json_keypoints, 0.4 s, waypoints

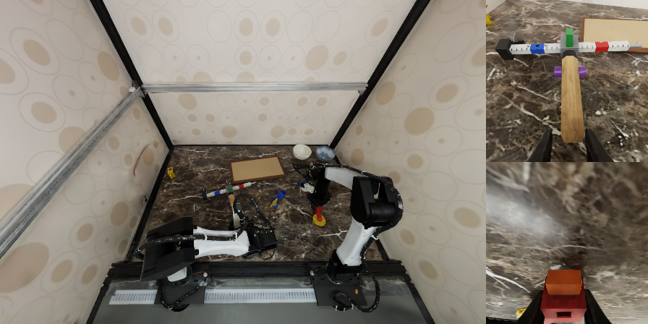R 281 -317 26, -25 -10 -96, 42 -91 -1, 34. L 200 88 96, 80 24 -55, 27 -96 -2, 34. Camera -55 64 799, 63 -1 -77, -1 -100 0
{"right": {"points": [310.0, -305.0, 141.6, 269.3, -292.7, 26.3, 291.9, -341.6, 25.6]}, "left": {"points": [103.9, 59.2, 161.3, 207.5, 62.5, 95.2, 192.8, 114.0, 96.4]}}

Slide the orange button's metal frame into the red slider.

{"right": {"points": [309.1, -305.2, 136.9, 274.4, -307.8, 21.6, 282.7, -326.0, 21.2]}, "left": {"points": [103.8, 59.3, 161.1, 207.3, 63.1, 95.1, 192.9, 113.5, 96.2]}}
